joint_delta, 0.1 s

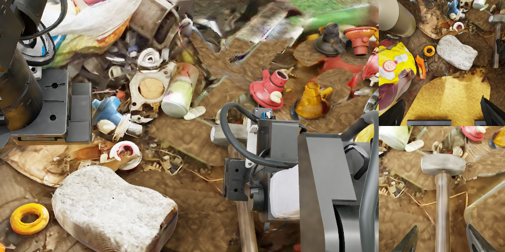R joints -4 103 46 16 -3 0, 446 -187 77, 75 2 -66, -2 -100 -5, 59. L joints -16 78 100 -85 -6 -14, 276 113 348, 48 -1 -88, 0 -100 1, 92. Camera -125 -2 735, 72 -10 -69, -7 -100 6

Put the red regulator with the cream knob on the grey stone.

R481547615476543608501
